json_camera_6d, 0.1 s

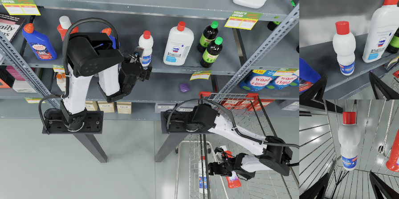R 361 413 1128, -30 52 80, 95 15 26, 80. L -39 -174 885, 31 -70 64, 93 36 -6, 85. Camera 476, 9 -42 -90
{"right": {"position": [0.361, 0.413, 1.128], "rotation": [-0.015, -0.839, 0.544, 0.953, 0.153, 0.262], "gripper": 0.080}, "left": {"position": [-0.039, -0.174, 0.885], "rotation": [0.189, -0.618, -0.763, 0.933, 0.355, -0.057], "gripper": 0.085}}

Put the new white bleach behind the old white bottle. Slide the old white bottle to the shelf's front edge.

{"right": {"position": [0.361, 0.413, 1.128], "rotation": [-0.014, -0.839, 0.543, 0.953, 0.154, 0.262], "gripper": 0.080}, "left": {"position": [-0.042, -0.183, 0.876], "rotation": [0.178, -0.599, -0.781, 0.939, 0.341, -0.048], "gripper": 0.084}}
